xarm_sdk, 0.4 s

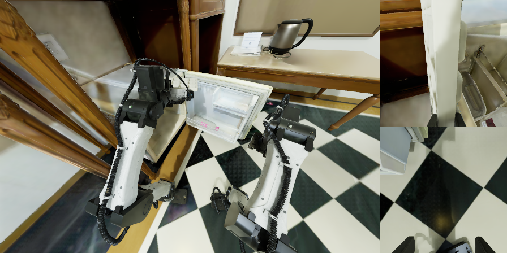R 187 -261 280, 37 -18 -91, -44 -90 0, 56. L 332 160 485, 96 11 -27, -28 4 -96, 15. Camera -91 -4 722, 65 12 -75, 12 -99 -6
right.set_servo_cartesian([186.9, -261.1, 279.8, 179.8, -24.1, -26.3])
right.set_gripper_position(503)
left.set_servo_cartesian([331.7, 160.0, 484.7, -105.9, 3.8, -84.8])
left.set_gripper_position(139)

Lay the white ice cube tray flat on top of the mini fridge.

right.set_servo_cartesian([187.0, -261.0, 279.8, 179.8, -24.3, -26.2])
right.set_gripper_position(498)
left.set_servo_cartesian([352.4, 205.7, 521.6, -102.5, 1.8, -77.2])
left.set_gripper_position(0)
